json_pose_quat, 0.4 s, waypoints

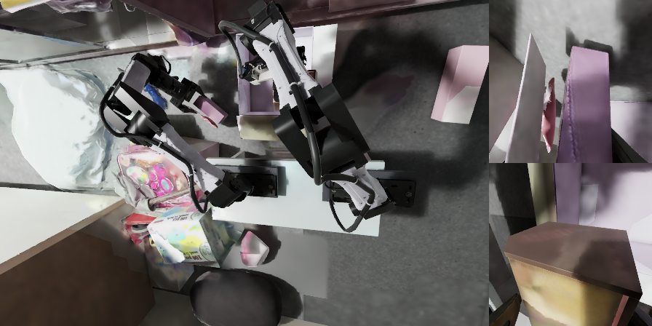R 280 25 270, -43 -3 -90, 90 -3 -43, 92. L 241 394 120, -49 -32 -81, 80 -53 -27, 62. Camera 266 -65 987, -27 31 -91, -6 -95 -30
{"right": {"position": [0.280, 0.025, 0.270], "rotation": [0.144, -0.698, -0.681, 0.168], "gripper": 0.092}, "left": {"position": [0.241, 0.394, 0.120], "rotation": [0.014, 0.820, 0.484, -0.307], "gripper": 0.062}}

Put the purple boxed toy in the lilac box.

{"right": {"position": [0.301, 0.071, 0.247], "rotation": [0.153, -0.707, -0.674, 0.152], "gripper": 0.051}, "left": {"position": [0.245, 0.396, 0.116], "rotation": [0.041, 0.813, 0.471, -0.340], "gripper": 0.022}}
